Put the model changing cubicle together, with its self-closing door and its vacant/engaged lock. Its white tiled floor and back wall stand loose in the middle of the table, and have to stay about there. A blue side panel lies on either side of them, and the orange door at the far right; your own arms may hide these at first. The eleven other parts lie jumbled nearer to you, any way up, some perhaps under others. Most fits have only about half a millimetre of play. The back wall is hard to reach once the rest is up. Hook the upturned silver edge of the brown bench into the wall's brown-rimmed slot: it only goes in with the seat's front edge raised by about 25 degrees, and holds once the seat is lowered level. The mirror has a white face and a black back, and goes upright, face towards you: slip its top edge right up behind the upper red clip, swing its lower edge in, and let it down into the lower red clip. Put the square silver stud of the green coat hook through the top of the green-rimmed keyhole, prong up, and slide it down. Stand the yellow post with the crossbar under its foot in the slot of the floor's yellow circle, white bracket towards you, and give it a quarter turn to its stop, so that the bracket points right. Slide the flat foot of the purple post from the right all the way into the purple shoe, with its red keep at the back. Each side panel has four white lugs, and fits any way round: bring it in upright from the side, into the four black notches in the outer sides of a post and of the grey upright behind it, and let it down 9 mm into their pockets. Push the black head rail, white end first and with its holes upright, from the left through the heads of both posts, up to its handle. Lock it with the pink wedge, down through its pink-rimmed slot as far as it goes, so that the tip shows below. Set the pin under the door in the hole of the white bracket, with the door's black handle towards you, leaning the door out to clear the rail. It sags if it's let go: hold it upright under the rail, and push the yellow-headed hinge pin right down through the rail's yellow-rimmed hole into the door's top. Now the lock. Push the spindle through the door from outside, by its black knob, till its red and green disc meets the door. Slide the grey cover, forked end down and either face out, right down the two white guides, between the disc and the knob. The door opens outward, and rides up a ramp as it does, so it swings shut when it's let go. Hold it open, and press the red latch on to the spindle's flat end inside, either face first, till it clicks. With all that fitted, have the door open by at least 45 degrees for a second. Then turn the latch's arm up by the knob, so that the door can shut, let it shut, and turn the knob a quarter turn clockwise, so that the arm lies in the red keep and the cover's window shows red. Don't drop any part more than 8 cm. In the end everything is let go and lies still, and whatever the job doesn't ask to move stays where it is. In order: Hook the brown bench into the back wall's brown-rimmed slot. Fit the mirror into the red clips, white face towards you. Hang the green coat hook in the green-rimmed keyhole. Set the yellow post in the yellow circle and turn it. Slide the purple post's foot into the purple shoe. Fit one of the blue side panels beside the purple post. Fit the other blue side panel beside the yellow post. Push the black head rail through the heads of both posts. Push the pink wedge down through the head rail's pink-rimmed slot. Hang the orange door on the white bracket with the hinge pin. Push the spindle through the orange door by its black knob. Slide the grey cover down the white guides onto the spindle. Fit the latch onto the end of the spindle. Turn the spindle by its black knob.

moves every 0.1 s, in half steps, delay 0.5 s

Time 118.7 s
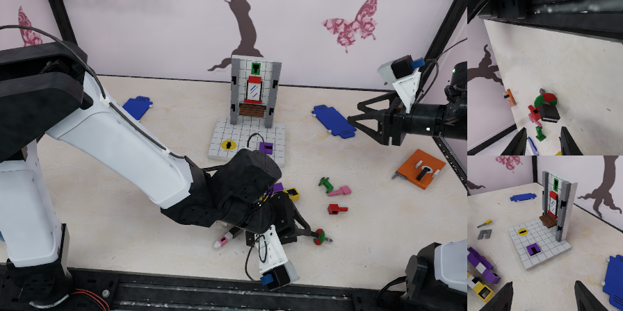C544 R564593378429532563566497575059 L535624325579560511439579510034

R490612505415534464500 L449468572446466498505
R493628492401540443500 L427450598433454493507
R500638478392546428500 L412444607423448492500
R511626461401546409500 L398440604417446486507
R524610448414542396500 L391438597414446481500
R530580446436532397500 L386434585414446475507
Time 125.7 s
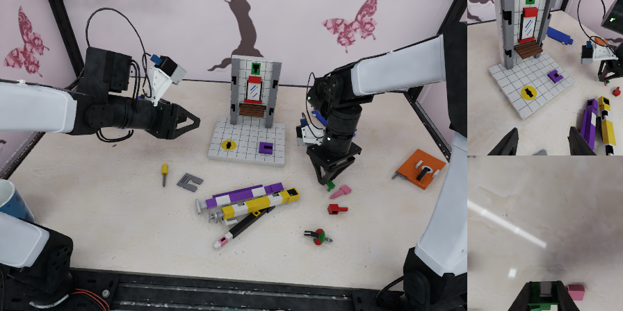C544 R560633365508600497588494547025 L484597377573549547564473428048

R386372501464592573490 L550444468483446433500
R396372500465576567490 L543462491488458449500
R420394500478550550490 L527472516496470468500
R442412500489530537490 L524470526500480478500
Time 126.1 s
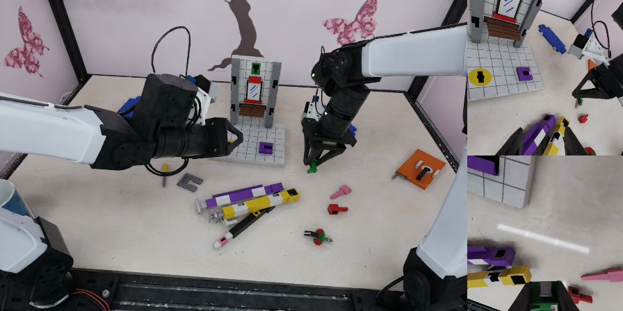C544 R546622366483598496598517504025 L505596362568546557573446458041

R460432505500516524490 L516462527505486484500
R471444508505508518490 L514460519505490486500
R477450508509502513490 L509462515505490488500
R479454508513498511490 L507464515505490490500
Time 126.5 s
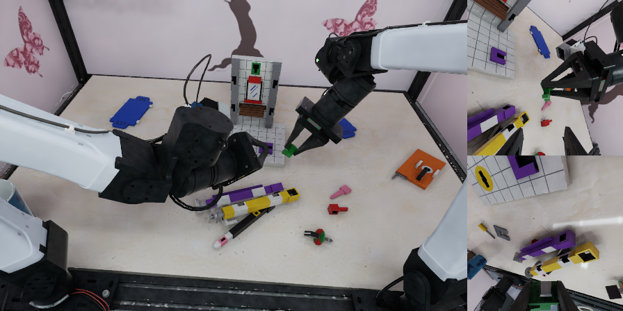C544 R531609364453588492580539455025 L515595353566537565563426478041

R481454508515498511490 L505466516505490490500
R481454510515498511490 L505466516505490490500
R483458507513498509490 L505472512505492492500
R488472507510498505490 L503484508504494494500
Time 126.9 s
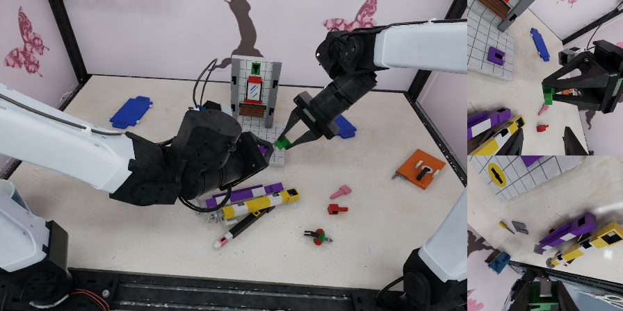C544 R527605364445583491571541443025 L516595354565536567562424480041

R494490504 L500494504
hold
R500504500
R502504500
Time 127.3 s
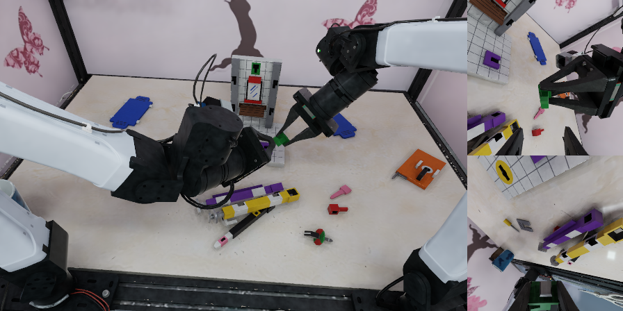C544 R526602364442582494570545444025 L517592355565533569560422481041

R502504500
R502504500
R502504500
R502504500
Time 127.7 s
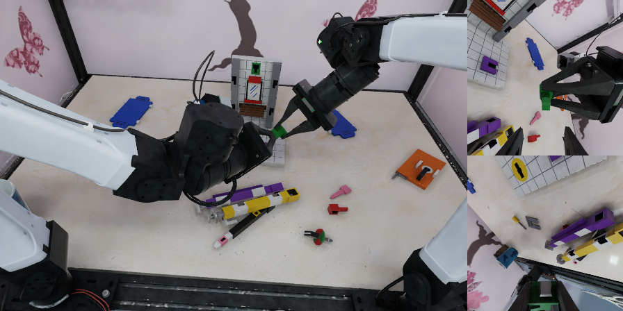C544 R524599365441581497569548446025 L517591356564530571558421481041

R502504500
R502504500
R500504500
R500504500 L508500505500504500500
R500504500 L517498511502508500500
R500504500 L526500522504508500500
R502504500 L529500534506508500500
R500504500 L531500536504506500500
L529500534
R500504500 L524498524504504500500
L517500519504502502500
R502504500 L511500511
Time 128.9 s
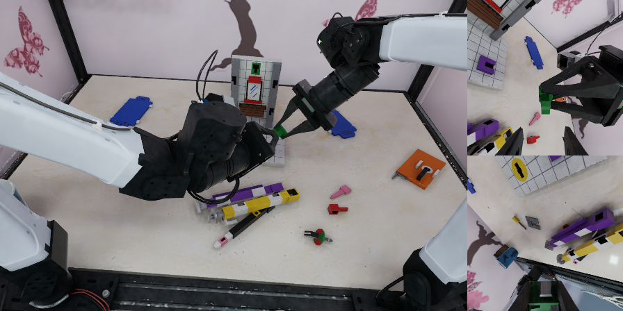C544 R524599365441581497569548446025 L519592358565530570558421481041

L507496508
L502494506
L502494506
L502494506
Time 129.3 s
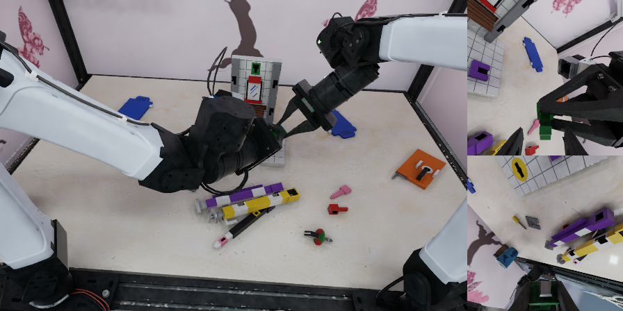C544 R524599365441581496569548446025 L523593363565530570558421480041

L502494506
L500496504
hold
hold
L500502500500500500460
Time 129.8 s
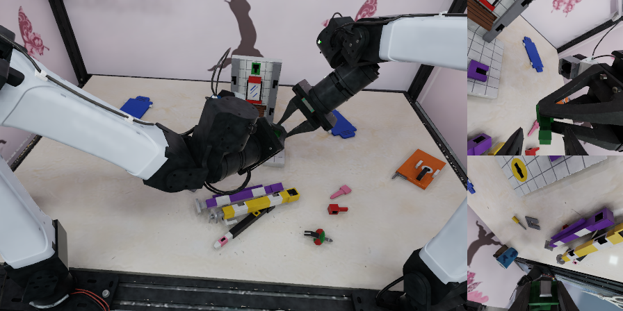C544 R524599365441581497569548446025 L524594364565531570558421480041

L500502500500500500460
L500502500500500500481
L502500498500500500491
L502500498500500500491
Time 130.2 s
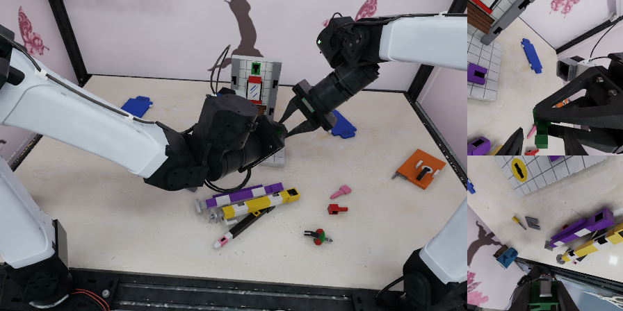C544 R524599365441581497569548446025 L524593364565530570558422479041

L500500500500500500491
hold
hold
hold
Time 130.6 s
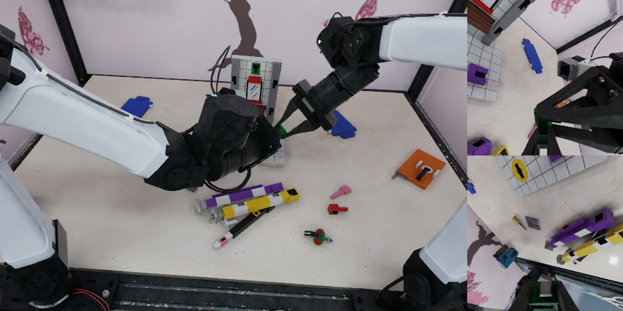C544 R524599365441581497569548446025 L524593364565530570559422479009

hold
R500502498498500500514
R500502498498500500514
R500502498498500500513
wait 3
R506494494498498500500
R513488489496496500500
R527470488496496500500
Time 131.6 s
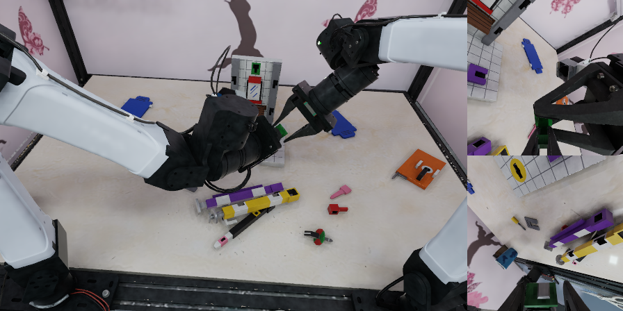C544 R524599365441581496569548446038 L524593364565530570559422479009

R539450489
R544436503502500502500
R543434511506502504500 L496500502
R525448506506500504500 L496500502
R510464501504498504500
R502474498504498504500
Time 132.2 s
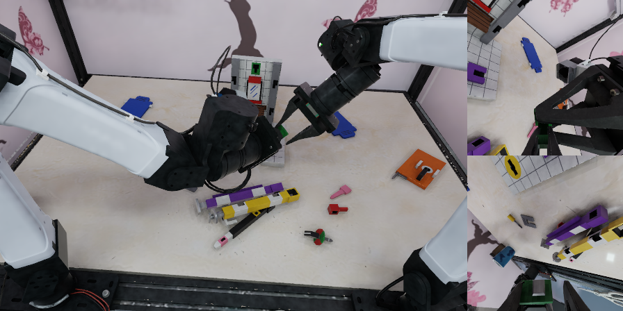C544 R526599364442581494570546446038 L524593364566530569558422478009

R500478500504498506500
R498476504506498506500
R498476504506498506500
R498478504506500506500
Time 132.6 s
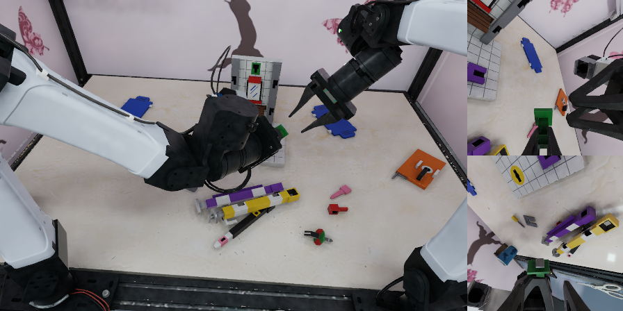C544 R532593365442582495570546445038 L524593364565530569559422478009

R500484504
R500490502
R500492500
R500492498
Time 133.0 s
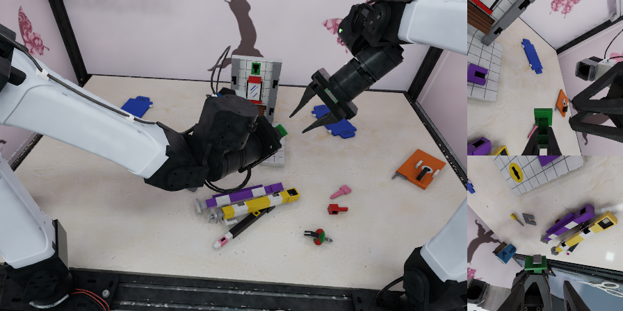C544 R532592364442582494570546446038 L524593364565530570559422479009

R500492498
R500496498
hold
hold
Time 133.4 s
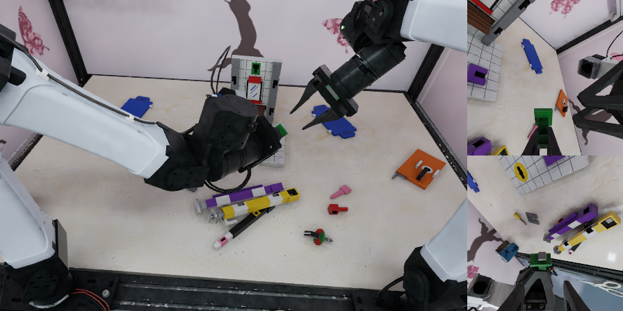C544 R532591365441581495569548446038 L524593364565530570559422479009

hold
R503498514520486504500 L494496523513496515491
R506496530545474511500 L489490545527492532491
R524494546579458514507 L481480590547480557491
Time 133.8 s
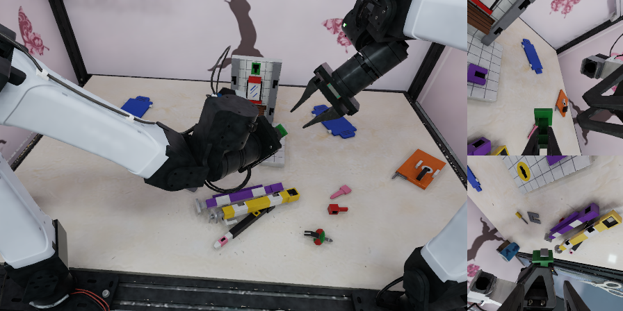C544 R532590365441580496569549447038 L524593364565530570559422479009

R538496553608448516507 L472474625560472578491
R552498552625442510509 L459474648562464596491
R558496552637442505506 L450476652558460606491
R560494544642444495509 L447480645548462601491
R561490535645446487506 L448488632537464593491
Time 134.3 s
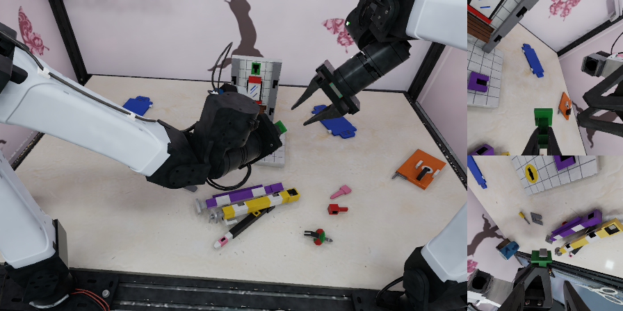C544 R533589367438579501571556456040 L524591367562529573564427474009

R560488525645450477507 L460502605523472568491
R562488517646454471500 L476508584514482547491
R557492506636462465500 L488512555506490526491
R554496496624468464500 L495508537503496512491
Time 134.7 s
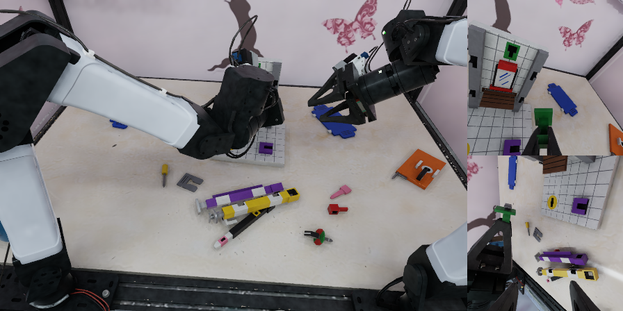C544 R544591373431568526571570507051 L521586389537524590590466472009

R540500493590478471500 L498506520
R527504492561486481500 L499504512
R510506495535490489500 L501502510
R502506496520494494500 L501502510
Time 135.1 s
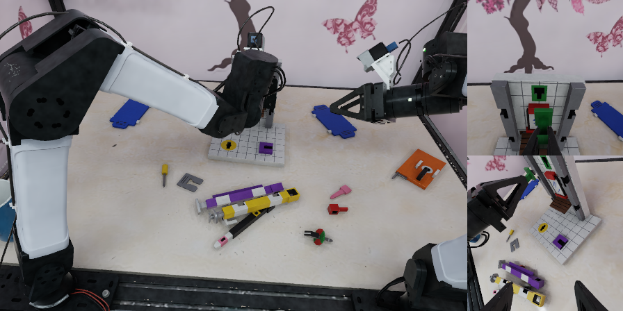C544 R556592377429549551570541558059 L517586406517521596598499483009

R498506498510496497500 L503502510
R498506498 L501502508
R498508498 L500502504
R498510498
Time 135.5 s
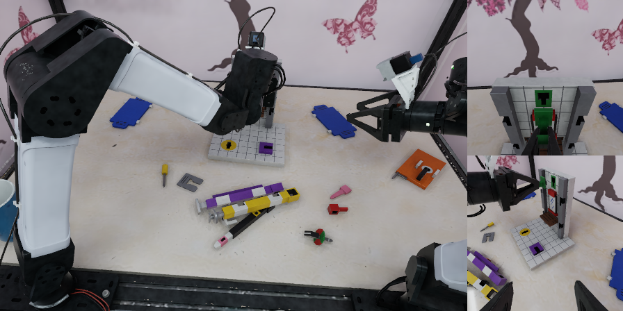C544 R564592377430535562568504574059 L516586408515521597599503484010

R498510498
R500508498
R500504500
hold
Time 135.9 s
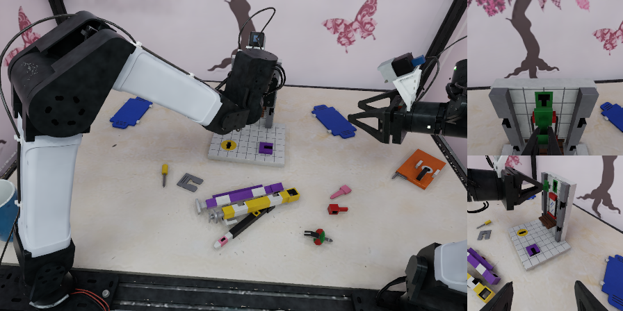C544 R564592378430533563566497575059 L516587409515521597599503484010

hold
hold
hold
hold
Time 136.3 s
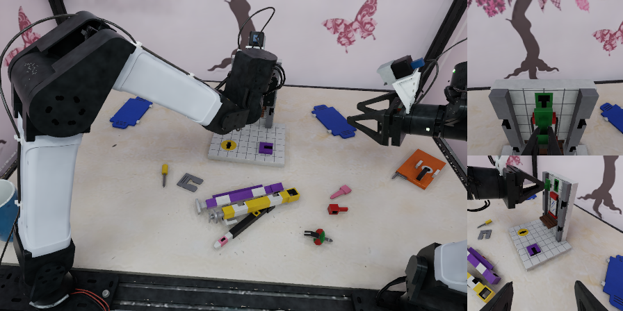C544 R564592377429532563566497575059 L516586409515520597599503484010

hold
R500504500
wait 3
L500498504502500500491
L502496506504500500491
L503498514
L504500520
L504498520
L503496516
L503494510
L504496504
L502498502
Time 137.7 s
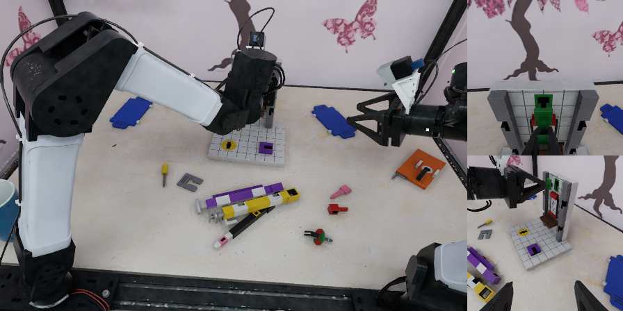C544 R564593377429532563566497575059 L517587410515519597599503484010

L502498502
L502498502
hold
hold
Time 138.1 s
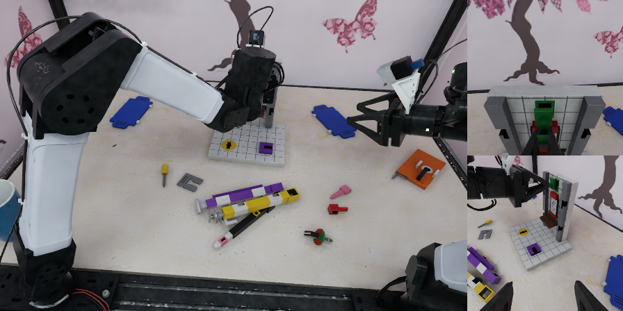C544 R564593377429532563566497575059 L516587413515519597599503484010

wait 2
L500500502
L500500504
L500502506
L501502508
L501502510
L503500510
L503500510
L501500508
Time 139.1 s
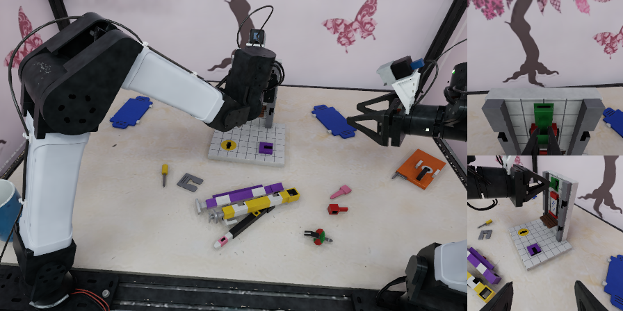C544 R564593377429532563566498575059 L517586413515518597599503484010

L500502504
hold
hold
hold
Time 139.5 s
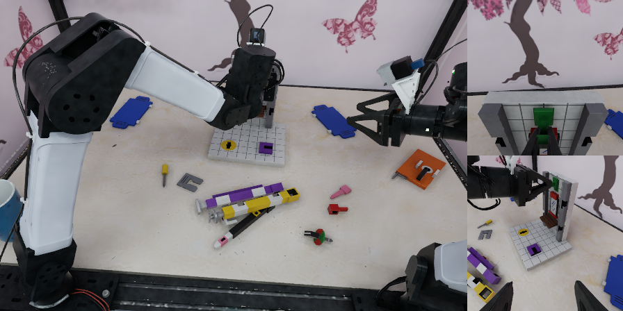C544 R564593377429532563566497575059 L517586415515518597599503484010

hold
L498506502498498502509
L498512502496498504500
L498514502494498504500
L500516502494498504500
L500516502494498502500
L498516502
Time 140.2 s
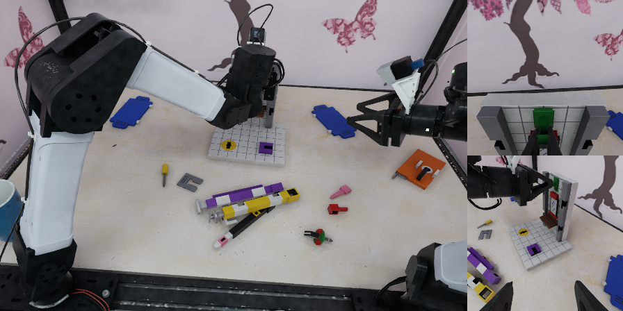C544 R564593377429532563566497575059 L517586415515518597599503484010

L498516500
L498516500
L498516500
L498516500
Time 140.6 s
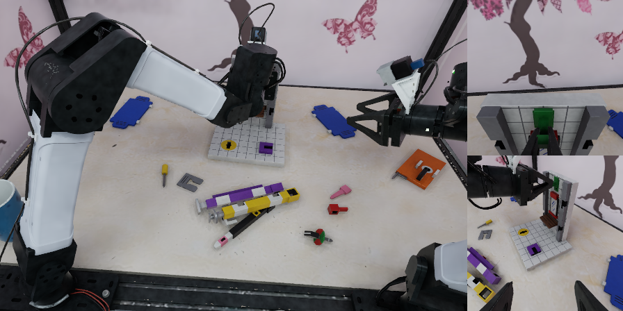C544 R564593377429532563566497575059 L517586416514519597599504485010

L500516500
L498516500
L498514500
L498514500
L498514500
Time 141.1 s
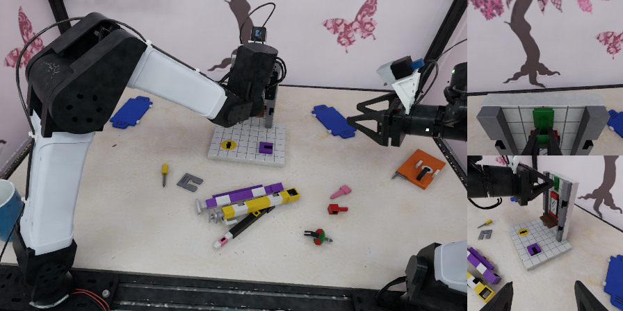C544 R564593377429532563566497575059 L517586416514519597599504485010

L498512500
L498508500
L498504500
hold
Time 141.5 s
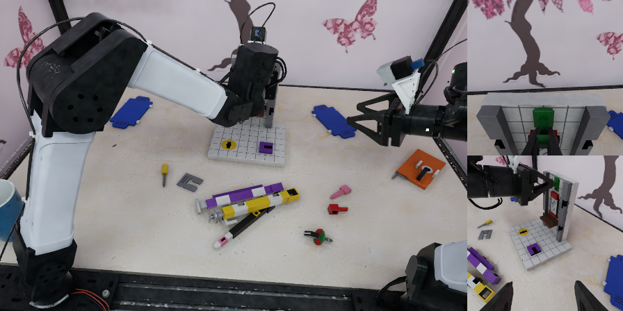C544 R564593377429532563566497575059 L517586416514519597599503485010

hold
hold
hold
L498502500
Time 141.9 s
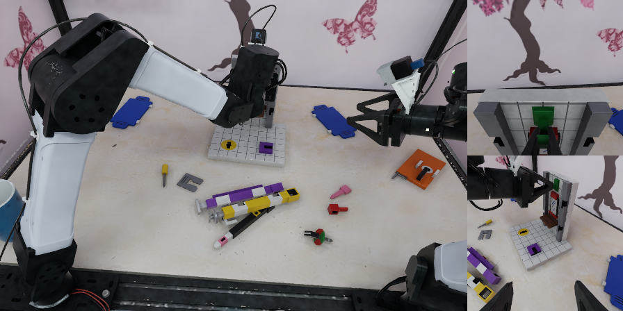C544 R564593377429532563566497575059 L517588416514521597599504485010

L498506500
L500510500
L500514500
L500512500
L500510500
L498506500
L498504500
L498504500
L498504500
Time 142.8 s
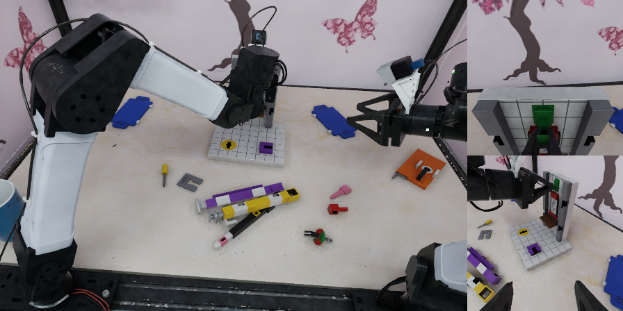C544 R564593377429532563566497575059 L517589416513521597599504485010

L498504500
L498504500
L498504500
L498504500
L498504498
L498504498
hold
L498504500502500500514
L498504500502500500511
L500500498502500500506
L505482492
L509472489506502494500
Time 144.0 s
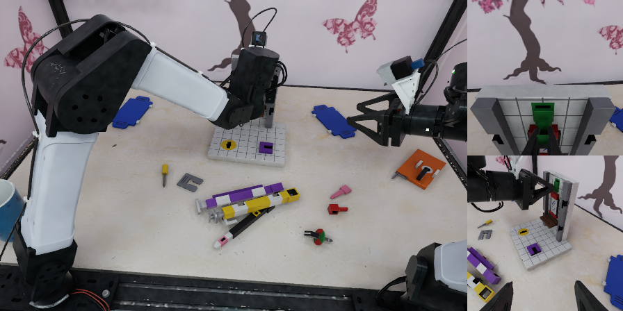C544 R564593377429532563566497575059 L517589416513521597599505486010

L507474491506502494500
L501472486504500496500
L498472478
L495468464
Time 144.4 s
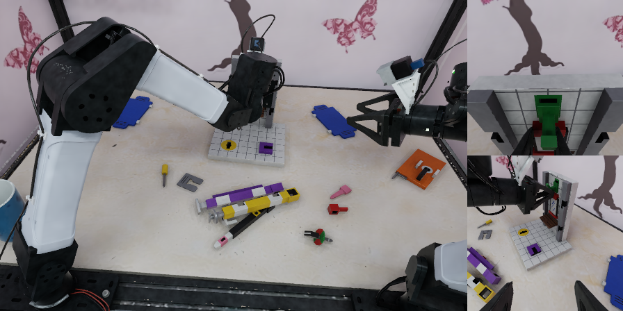C544 R564593377429532563566497575059 L516593417512524596599506486021

L490460453504496496500
L490458447504496496500
L490460443504496496500
L489470463502496496500
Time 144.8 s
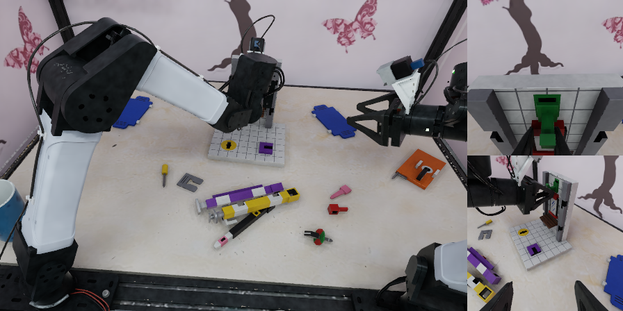C544 R564593377429532563566497575059 L517593416513523596599506485021

L486478481502496496500
L488484495500494496500
L488490499500494498500
L488486501
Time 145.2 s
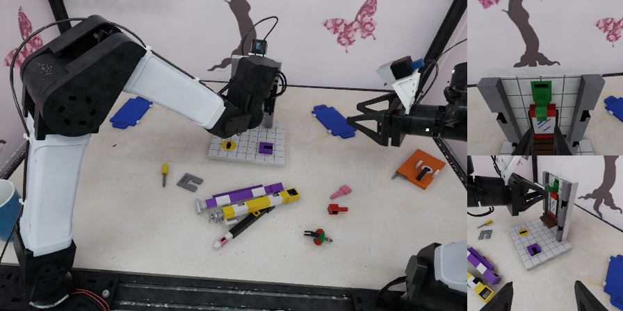C544 R564593377429532563566497575059 L517591409514523596598506484021

L490486499
L490488499
L492488501
L496494500
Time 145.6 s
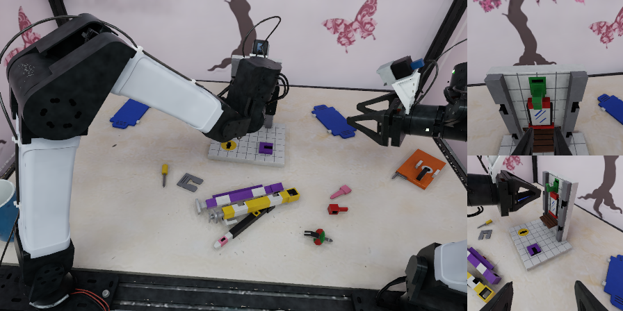C544 R564593377429532563566497575059 L517589405515522596598506483021

hold
L500504502
hold
hold
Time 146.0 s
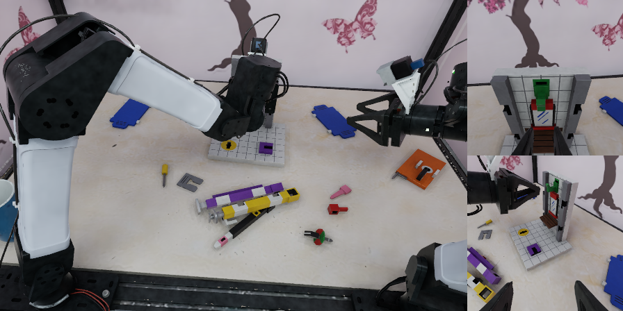C544 R564593377429532563566497575059 L516588405514522597599505485021

hold
R488514501496498494500 L498506504494514506500
R476528502489494487500 L494512506489526515500
R444550496482484471500 L468516504482544523508
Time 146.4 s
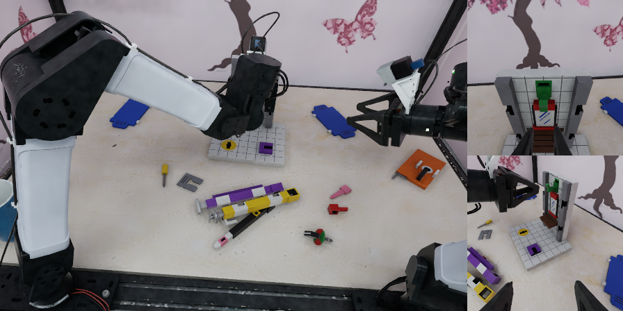C544 R564593377429532563566497575059 L516587405513522597599505485021

R415562491477472460500 L448518500476558532508
R388566479478458444494 L421520484473570534513
R377572469479450435494 L411522471472580532509
R379578445482440427493 L411528445474586524514
R386580429486436421500 L418534424475588518509
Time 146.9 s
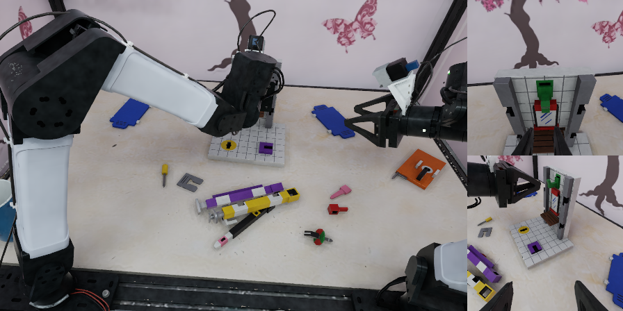C544 R562596377429536561565498576059 L514588406517525595598506481023

R401574409496428418500 L430534401478590506513
R410566399502422418500 L437528389484590497508
R428554399506426425500 L444518378491586485509
R441544406509430435500 L448508374498582476505
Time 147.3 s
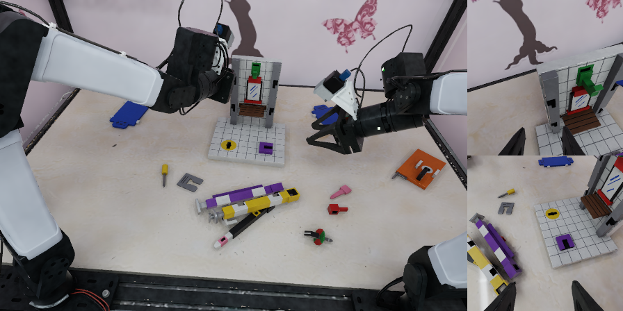C544 R541607372428560536542495591053 L495587408534539585589514457039

R461526431508448453500 L459500381502570472500
R472514452508462469500 L466492392506560471500
R492502477505480482500 L480492419506544475500
R503498492503490490500 L485498441505530482500
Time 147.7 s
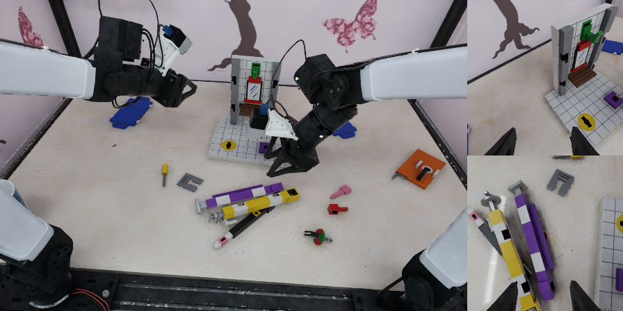C544 R520618357447585507498491600050 L474589399557548567572511431054

R508494499501496492500 L503504460501522488500
R504494498502496494500 L510506469499518492500
R502494498502496496500 L514506475500516494500
R502494498 L512506479500514494500
